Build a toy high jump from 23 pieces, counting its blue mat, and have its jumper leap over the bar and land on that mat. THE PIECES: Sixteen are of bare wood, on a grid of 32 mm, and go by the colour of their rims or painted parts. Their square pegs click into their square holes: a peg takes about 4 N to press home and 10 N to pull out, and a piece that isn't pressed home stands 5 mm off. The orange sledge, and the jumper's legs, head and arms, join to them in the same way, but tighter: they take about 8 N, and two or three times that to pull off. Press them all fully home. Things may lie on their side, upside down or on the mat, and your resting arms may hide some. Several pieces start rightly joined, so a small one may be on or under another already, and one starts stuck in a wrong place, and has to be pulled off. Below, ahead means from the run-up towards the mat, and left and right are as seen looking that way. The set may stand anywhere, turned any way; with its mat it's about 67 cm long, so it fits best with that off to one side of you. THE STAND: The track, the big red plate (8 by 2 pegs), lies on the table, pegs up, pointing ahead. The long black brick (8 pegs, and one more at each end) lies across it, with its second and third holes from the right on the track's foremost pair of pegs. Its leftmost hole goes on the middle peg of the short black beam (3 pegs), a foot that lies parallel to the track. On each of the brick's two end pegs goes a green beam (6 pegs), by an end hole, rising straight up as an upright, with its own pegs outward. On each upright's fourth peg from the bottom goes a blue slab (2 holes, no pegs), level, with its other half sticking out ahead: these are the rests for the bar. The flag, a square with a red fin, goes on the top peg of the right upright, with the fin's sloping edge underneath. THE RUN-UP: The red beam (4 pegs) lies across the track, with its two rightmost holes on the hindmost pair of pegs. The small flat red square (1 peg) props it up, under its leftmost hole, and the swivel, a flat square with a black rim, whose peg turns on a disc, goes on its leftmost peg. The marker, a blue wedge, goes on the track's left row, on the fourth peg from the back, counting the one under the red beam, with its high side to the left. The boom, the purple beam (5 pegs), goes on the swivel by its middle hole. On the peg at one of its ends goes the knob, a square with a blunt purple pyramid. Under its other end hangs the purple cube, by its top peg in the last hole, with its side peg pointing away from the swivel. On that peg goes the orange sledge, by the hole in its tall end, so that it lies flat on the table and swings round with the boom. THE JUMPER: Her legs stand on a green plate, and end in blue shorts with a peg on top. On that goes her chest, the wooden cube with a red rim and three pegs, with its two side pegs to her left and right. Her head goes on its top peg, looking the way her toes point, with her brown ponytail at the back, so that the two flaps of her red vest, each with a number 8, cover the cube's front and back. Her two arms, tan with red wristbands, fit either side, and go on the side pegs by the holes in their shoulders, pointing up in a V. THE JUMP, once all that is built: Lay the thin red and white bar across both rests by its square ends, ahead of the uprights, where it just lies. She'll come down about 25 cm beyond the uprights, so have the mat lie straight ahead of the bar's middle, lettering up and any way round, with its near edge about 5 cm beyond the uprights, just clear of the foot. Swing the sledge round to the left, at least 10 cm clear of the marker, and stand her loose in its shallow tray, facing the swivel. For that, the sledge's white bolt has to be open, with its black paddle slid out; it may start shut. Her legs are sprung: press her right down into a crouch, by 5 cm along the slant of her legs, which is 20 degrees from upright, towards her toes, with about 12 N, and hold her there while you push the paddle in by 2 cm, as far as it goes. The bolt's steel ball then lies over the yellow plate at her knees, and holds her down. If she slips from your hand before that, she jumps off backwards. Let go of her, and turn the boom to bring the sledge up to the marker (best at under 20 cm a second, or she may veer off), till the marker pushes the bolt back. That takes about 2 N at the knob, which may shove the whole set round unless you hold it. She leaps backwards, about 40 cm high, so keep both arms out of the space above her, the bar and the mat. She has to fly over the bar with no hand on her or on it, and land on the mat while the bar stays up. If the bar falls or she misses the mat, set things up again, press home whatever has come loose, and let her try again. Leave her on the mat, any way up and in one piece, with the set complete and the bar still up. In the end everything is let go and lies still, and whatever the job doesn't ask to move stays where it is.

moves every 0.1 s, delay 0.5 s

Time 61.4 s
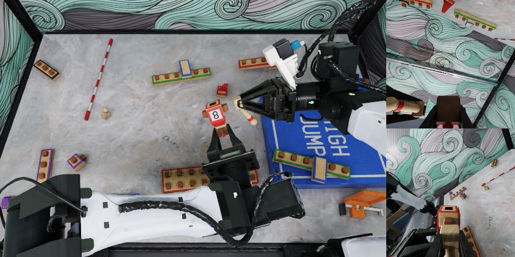C563 R523616322400509499504560580020 L516628314487514598406531483026

hold
hold
hold
hold
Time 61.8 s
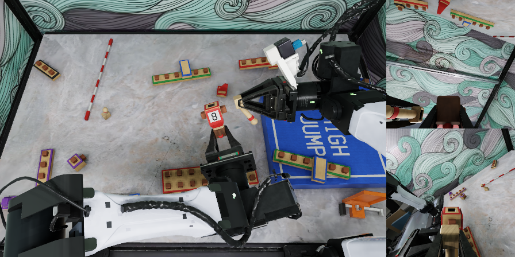C563 R523615322400509499504560580020 L515630314486513598405527483026

hold
hold
R498504499
R497508497501500500490
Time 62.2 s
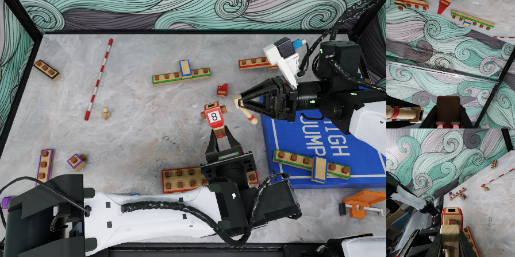C563 R523615322400509499505560580020 L515630314486513598405528483026

R496510496
R494511495
R491509494
R490506495
R491505495
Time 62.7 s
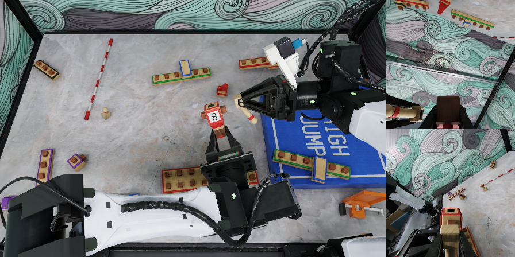C563 R523615323400509500505559581020 L515630314486513598405528483026

R493504496
R494505496
R495505495
R496506495
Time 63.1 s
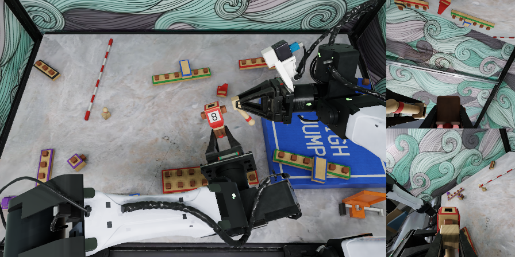C563 R522617323400510500506558582020 L515630314486513598405528483026

R497505495
R498505495
R498506495
R498506495
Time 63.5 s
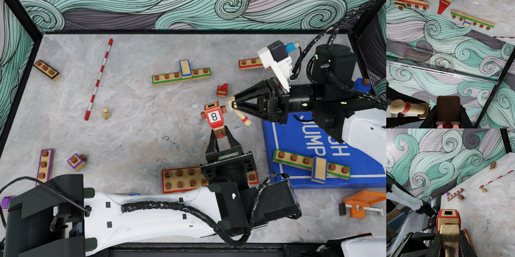C563 R520617323400509500506557582020 L515630314486513598405528483026

R498504496
R499501497
hold
hold
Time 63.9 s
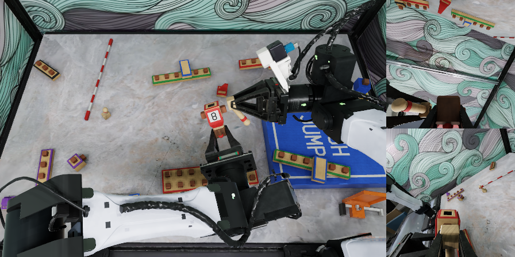C563 R520617323400509501506557582020 L515629314486513598406528483026

hold
hold
R499500498
R499499497
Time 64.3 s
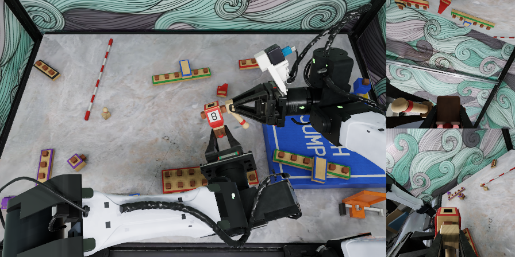C563 R520619321400509500506559581020 L515629314486513598406528483026

R499499497
R500498499
hold
hold
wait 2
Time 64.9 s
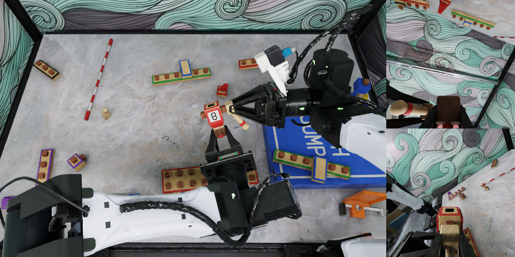C563 R519618321400509500505559581020 L515629314486513598406528483026

R500501502
R500502503
R500502503
R500501503
R500502503
R500501503
R500501503
R500501503
R500501503
R500501502
hold
R500498501
R500498501
R500498501
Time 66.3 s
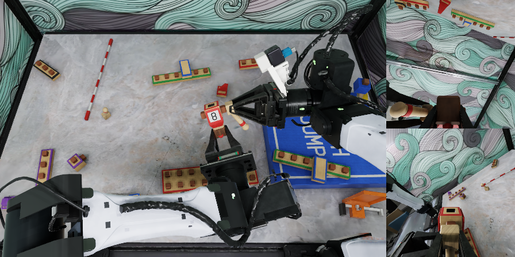C563 R519618321400509500505559581020 L515629314486513598406528483026

hold
hold
hold
hold
R499500500 L501500500
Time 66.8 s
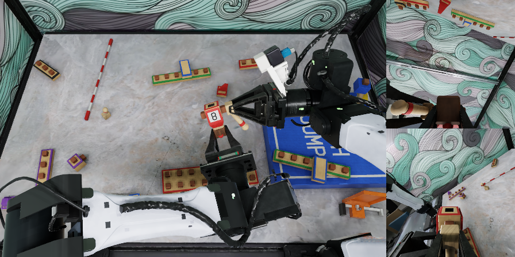C563 R519619321400510500505559581020 L515629314486513598406528483026

R497500499 L501499499500500499490
R494501498500500499490 L503499498
R492503496499499498490 L505498498500501497490
R490506493498498498490 L509497498500502495490
R489507491497497498490 L513496498499503493490
R487509488496496498490 L517495496499504492490
R485511486495495498490 L520494494498505492490
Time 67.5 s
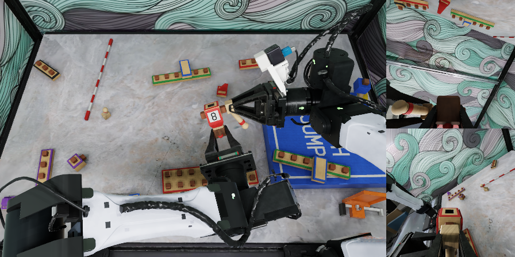C563 R519618321400509500506558582020 L515630314486513598405527483026

R485512484494494498490 L523493492498506491490
R484513481493493498490 L527492491497507490490
R485514479492492499490 L530490489497508489490
R484515477491492498490 L534489488497509488490
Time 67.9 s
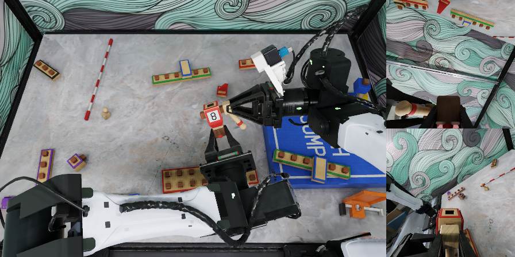C563 R518619321401510500506558581020 L515629314486513598406528483026

R484515477491492498490 L534489488497509488490
R484515478491492498490 L534489488497509488490
R484515477491492498490 L533489488497509488490
R484515477491492498490 L533489488497509488490
